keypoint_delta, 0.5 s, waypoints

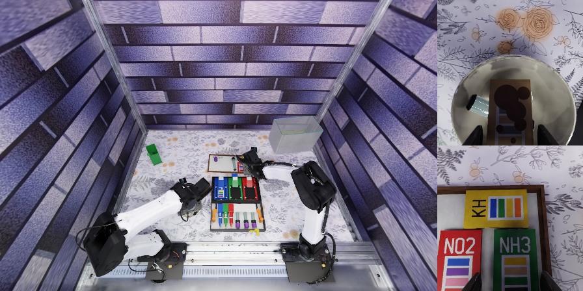R 187 854 556, 4 79 62, 100 1 -7, 52. L -135 803 311, -13 95 28, 94 4 33, 50. Camera 886, 0 76 65, 100 0 0

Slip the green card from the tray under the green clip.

R501512504497505495506502495 L502502502520500506482499495
